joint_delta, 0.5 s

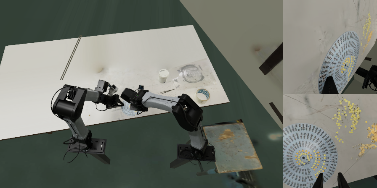R joints 60 116 83 -48 17 62, 247 24 51, 33 -1 -94, -5 -100 0, 24. L joints -12 99 37 -8 43 -25, 269 139 14, 11 -71 -70, 5 -69 72, 0. Camera -182 4 1000, 48 1 -88, 6 -100 2

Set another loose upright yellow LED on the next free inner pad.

R430442430616418142501 L500500500500500500501
